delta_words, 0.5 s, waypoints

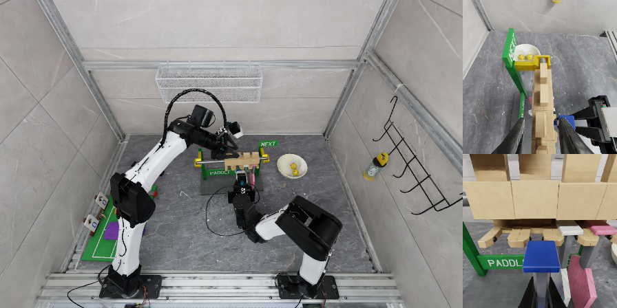R 30 750 486, -7 12 99, 100 -1 7, 12. L 13 627 534, 82 57 5, 6 0 -100, 36. Camera 890, 0 77 64, 100 0 0

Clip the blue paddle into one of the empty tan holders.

R left 4 up 4 away 2 tipaway 0 close 12 L right 6 down 14 near 2 tipaway 1 ccw 1 close 1
